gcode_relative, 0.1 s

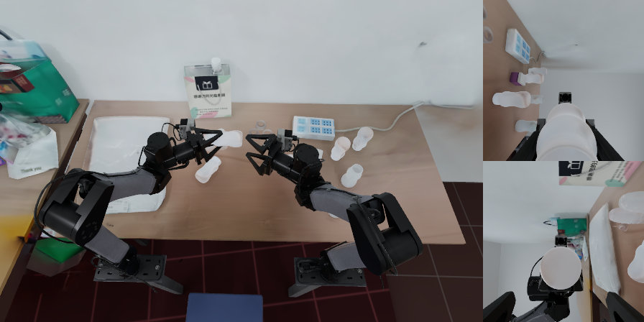R 319 -60 226, 53 85 -2, -3 -1 -100, 91. L 348 38 226, 46 -89 -2, 3 -1 100, 50. Camera -134 -46 914, 51 1 -86, 2 -100 -1

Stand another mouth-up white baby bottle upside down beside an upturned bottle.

T1 G91 G1 X0.0 Y0.2 Z-0.4 A0.0 B0.0 C0.0 S91.5
T2 G91 G1 X-0.5 Y0.0 Z-0.1 A0.0 B0.0 C0.0 S44.6
